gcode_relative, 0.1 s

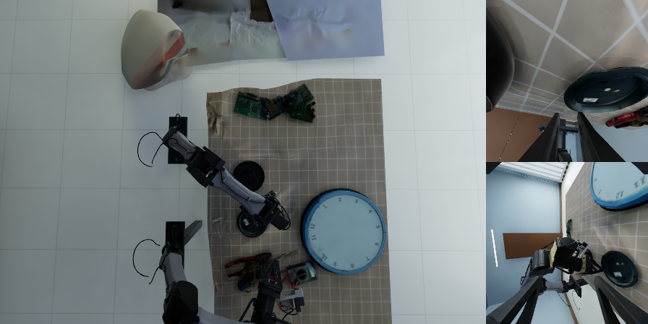R 394 -222 243, 31 89 -33, -1 -34 -94, 80. L 304 -73 49, -32 -20 -93, 56 -83 -2, 28. Camera 291 49 1027, 0 8 -100, 100 0 0

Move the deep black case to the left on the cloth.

T1 G91 G1 X0.0 Y0.0 Z0.0 A0.0 B0.0 C0.0 S80.3
T2 G91 G1 X-3.1 Y21.7 Z4.6 A1.5 B-2.1 C1.2 S27.8
